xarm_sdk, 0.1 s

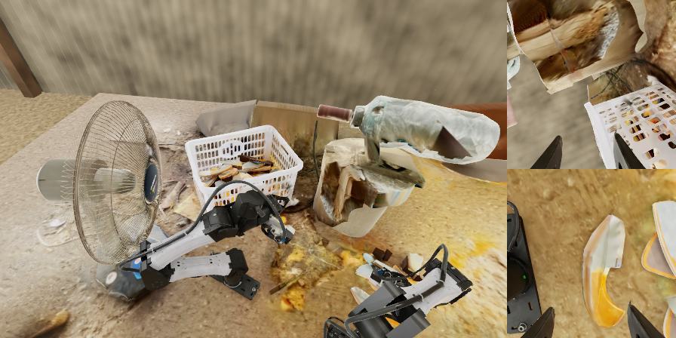R 132 -260 105, 3 34 -94, 98 -18 -3, 61. L 192 139 286, 90 -33 -29, -18 34 -93, 42. Camera -343 -53 951, 64 37 -67, 50 -87 0
right.set_servo_cartesian([131.9, -259.7, 105.5, -178.3, -20.2, 79.3])
right.set_gripper_position(568)
left.set_servo_cartesian([191.6, 138.7, 285.9, -107.5, 14.0, -114.7])
left.set_gripper_position(387)

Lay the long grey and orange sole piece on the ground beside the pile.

right.set_servo_cartesian([134.7, -260.2, 110.8, -179.5, -20.1, 79.7])
right.set_gripper_position(576)
left.set_servo_cartesian([191.8, 138.9, 285.8, -107.5, 14.0, -114.7])
left.set_gripper_position(386)
